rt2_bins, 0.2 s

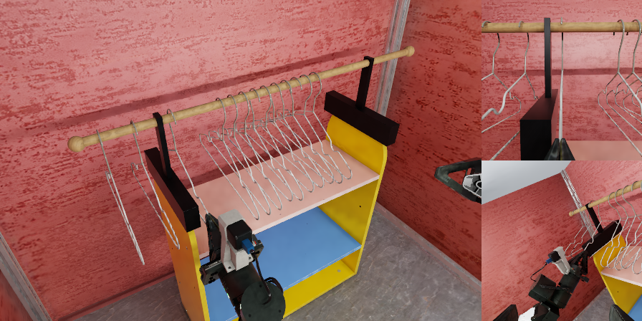R 212 -103 629, 56 81 18, 77 -43 -46, 70. L 417 202 521, 92 3 39, 3 -100 1, 2. Camera -2 351 952, 73 -37 -57, -47 -88 -3

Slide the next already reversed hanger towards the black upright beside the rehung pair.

0 128 128 128 128 128 128 63 128 128 128 128 128 128 172
